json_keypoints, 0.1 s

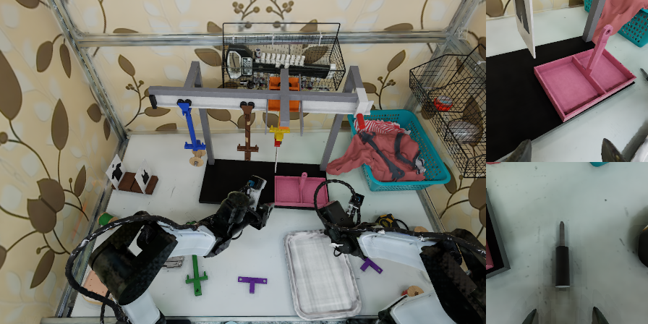R 298 -258 39, 60 -35 -72, -49 -87 1, 40. L 343 0 109, 68 -58 -45, -58 -80 15, 55. Camera -115 49 881, 62 2 -78, 0 -100 -2
{"right": {"points": [226.1, -215.8, 125.8, 312.7, -231.7, 38.9, 283.0, -284.0, 39.8]}, "left": {"points": [261.4, 70.1, 163.3, 320.9, -29.5, 115.2, 364.4, 29.9, 103.7]}}

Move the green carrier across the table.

{"right": {"points": [228.1, -214.9, 127.4, 316.6, -230.5, 42.4, 286.9, -282.6, 42.2]}, "left": {"points": [240.5, 118.8, 170.2, 296.3, 40.5, 89.3, 320.8, 109.2, 73.9]}}
